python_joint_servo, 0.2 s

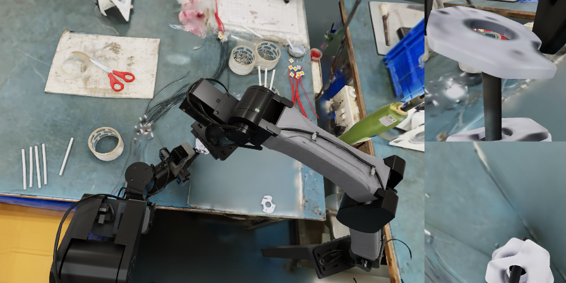R joints 46 127 133 -78 10 103, 356 26 169, 31 8 -95, -80 -51 -31, 39. L joints -21 119 36 80 45 7, 356 44 93, 39 -92 -5, -92 -39 -8, 7. Camera 128 152 744, 35 -22 -91, -26 -96 13
right.servo_j([0.810, 2.221, 2.313, -1.365, 0.179, 1.802])
right.gripper.move(0.039)
left.servo_j([-0.375, 2.077, 0.631, 1.391, 0.783, 0.117])
left.gripper.move(0.007)

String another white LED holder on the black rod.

right.servo_j([0.811, 2.245, 2.317, -1.368, 0.185, 1.801])
right.gripper.move(0.034)
left.gripper.move(0.000)
